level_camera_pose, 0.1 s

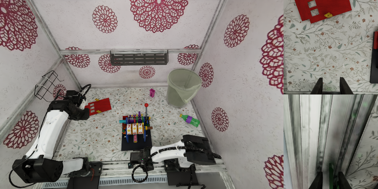R 34 868 139, -2 100 2, -20 -3 98, 26. L -364 651 368, 0 95 31, 100 -1 4, 25. Camera 884, 0 76 65, 100 0 0
R508717285498600502480497598026 L409663342500595531600499504025

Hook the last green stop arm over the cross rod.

R508717285498600502480497598000
